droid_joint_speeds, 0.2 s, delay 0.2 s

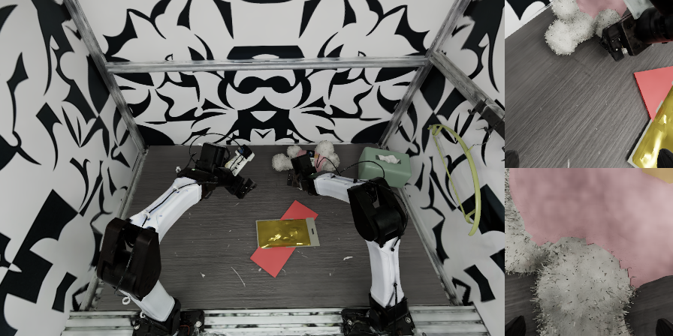R joints 22 125 83 -11 24 26, 513 -164 42, 65 -16 -74, -21 -98 3, 91. L joints -23 94 73 -23 22 20, 404 82 201, 49 -58 -65, -77 -64 0, 91. Camera -115 60 883, 63 -1 -77, -2 -100 -1

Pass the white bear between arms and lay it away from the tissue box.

[-0.01, 0.04, 0.05, -0.03, -0.01, -0.03, 0.01, 0.00, 0.00, 0.00, 0.00, 0.00, 0.00, 0.00]
